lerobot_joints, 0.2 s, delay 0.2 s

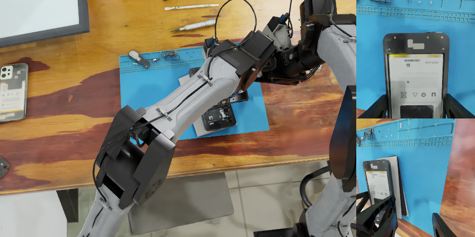R joints -7 108 78 -54 -32 -7, 373 -190 79, 15 51 -85, 6 -86 -50, 49. L joints -47 132 113 -67 -18 -52, 355 -77 54, 28 16 -95, 12 -98 -13, 76. Camera -1 -3 845, 36 2 -93, -10 -99 -6
{"right_j1.pos": -7.5, "right_j2.pos": 107.9, "right_j3.pos": 77.7, "right_j4.pos": -54.0, "right_j5.pos": -31.6, "right_j6.pos": -6.8, "right_grip.pos": 54, "left_j1.pos": -47.4, "left_j2.pos": 132.4, "left_j3.pos": 113.3, "left_j4.pos": -66.7, "left_j5.pos": -18.4, "left_j6.pos": -52.5, "left_grip.pos": 83}

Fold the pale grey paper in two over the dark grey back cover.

{"right_j1.pos": -11.3, "right_j2.pos": 108.3, "right_j3.pos": 88.8, "right_j4.pos": -62.8, "right_j5.pos": -23.5, "right_j6.pos": -15.5, "right_grip.pos": 66, "left_j1.pos": -47.4, "left_j2.pos": 134.4, "left_j3.pos": 111.4, "left_j4.pos": -63.6, "left_j5.pos": -19.6, "left_j6.pos": -54.0, "left_grip.pos": 72}
